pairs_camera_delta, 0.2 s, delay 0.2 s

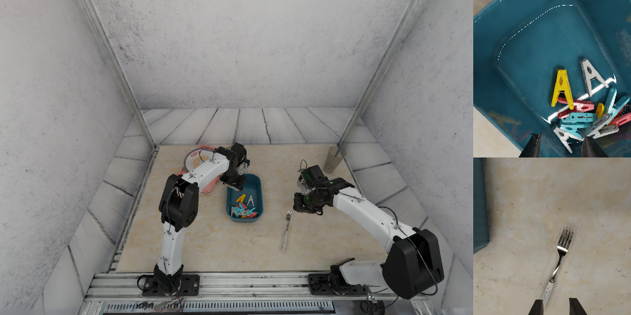R 252 207 818, -21 46 86, 98 14 17, 22. L 3 139 911, 21 60 77, 82 33 -48, 31. Camera 879, -1 -67 -74

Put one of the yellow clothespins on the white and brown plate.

R: position x=+12 y=+11 z=-4 rotation rx=-2.0 ry=+1.0 rz=-0.4 grip=+1 | L: position x=+6 y=+14 z=-1 rotation rx=-3.4 ry=+0.9 rz=+1.8 grip=-1
